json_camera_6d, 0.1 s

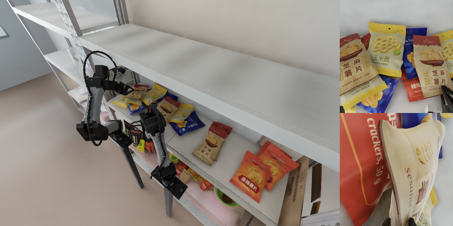R -80 59 1071, 38 -41 83, 31 -79 -53, 17. L -274 -167 912, 54 -8 84, 77 44 -45, 93. Camera 846, 0 -69 -72
{"right": {"position": [-0.080, 0.059, 1.071], "rotation": [-0.871, -0.460, 0.172, 0.311, -0.789, -0.530], "gripper": 0.017}, "left": {"position": [-0.274, -0.167, 0.912], "rotation": [0.339, -0.892, -0.298, 0.773, 0.445, -0.452], "gripper": 0.093}}

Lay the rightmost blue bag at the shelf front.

{"right": {"position": [-0.081, 0.057, 1.070], "rotation": [-0.875, -0.453, 0.169, 0.308, -0.792, -0.528], "gripper": 0.014}, "left": {"position": [-0.274, -0.167, 0.912], "rotation": [0.339, -0.892, -0.298, 0.773, 0.444, -0.452], "gripper": 0.089}}
